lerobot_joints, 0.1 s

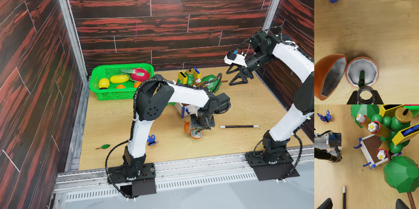R joints 7 81 87 -77 -39 -67, 271 -168 269, 18 65 -74, 98 -19 7, 76. L joints -72 104 75 -53 -15 -66, 155 -21 74, 29 -4 -96, -8 -100 2, 22. Camera -462 256 835, 72 -9 -68, -12 -99 0
{"right_j1.pos": 6.8, "right_j2.pos": 81.1, "right_j3.pos": 86.9, "right_j4.pos": -76.5, "right_j5.pos": -38.9, "right_j6.pos": -67.2, "right_grip.pos": 81, "left_j1.pos": -72.1, "left_j2.pos": 104.0, "left_j3.pos": 74.9, "left_j4.pos": -52.8, "left_j5.pos": -15.3, "left_j6.pos": -66.1, "left_grip.pos": 24}

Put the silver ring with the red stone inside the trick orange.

{"right_j1.pos": 4.7, "right_j2.pos": 83.4, "right_j3.pos": 88.2, "right_j4.pos": -84.4, "right_j5.pos": -43.4, "right_j6.pos": -75.2, "right_grip.pos": 82, "left_j1.pos": -72.0, "left_j2.pos": 104.1, "left_j3.pos": 75.7, "left_j4.pos": -54.0, "left_j5.pos": -18.7, "left_j6.pos": -67.2, "left_grip.pos": 12}
